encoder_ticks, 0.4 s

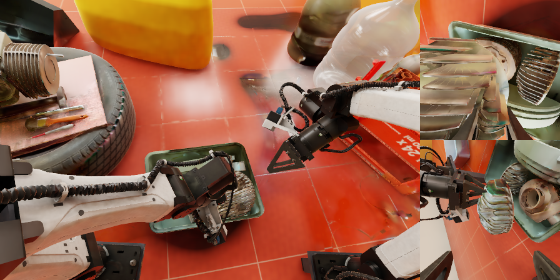R joints 16 109 71 -70 -51 -35, 229 -106 321, -41 69 -60, 48 -40 -79, 93. L joints -58 91 37 -11 0 101, 168 39 228, 21 -36 -91, -31 86 -41, 31. Camera 33 80 797, 48 -4 -88, 4 -100 6
2233,3291,2851,1251,1470,1647,93,1390,3087,2467,1922,2054,3202,31

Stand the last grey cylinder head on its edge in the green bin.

2233,3289,2850,1242,1471,1647,94,1387,3064,2467,2012,2058,3197,0
